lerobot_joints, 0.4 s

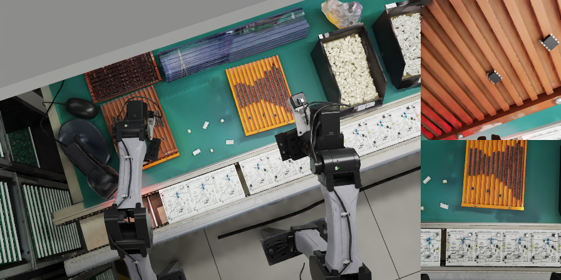R joints -13 77 98 -83 -5 -13, 280 -277 316, 46 -2 -89, 1 -100 2, 92. L joints -16 127 108 -75 -1 11, 398 121 72, -7 5 -100, -46 -89 -1, 6. Camera 149 -5 1337, 18 -6 -98, -33 -94 0
{"right_j1.pos": -13.1, "right_j2.pos": 77.1, "right_j3.pos": 98.0, "right_j4.pos": -83.1, "right_j5.pos": -4.5, "right_j6.pos": -12.7, "right_grip.pos": 100, "left_j1.pos": -16.3, "left_j2.pos": 127.1, "left_j3.pos": 108.0, "left_j4.pos": -74.7, "left_j5.pos": -1.0, "left_j6.pos": 10.6, "left_grip.pos": 6}

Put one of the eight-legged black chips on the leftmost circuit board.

{"right_j1.pos": -13.1, "right_j2.pos": 77.1, "right_j3.pos": 98.0, "right_j4.pos": -83.1, "right_j5.pos": -4.5, "right_j6.pos": -12.7, "right_grip.pos": 100, "left_j1.pos": -21.8, "left_j2.pos": 113.4, "left_j3.pos": 89.8, "left_j4.pos": -66.0, "left_j5.pos": 1.2, "left_j6.pos": -6.4, "left_grip.pos": 0}
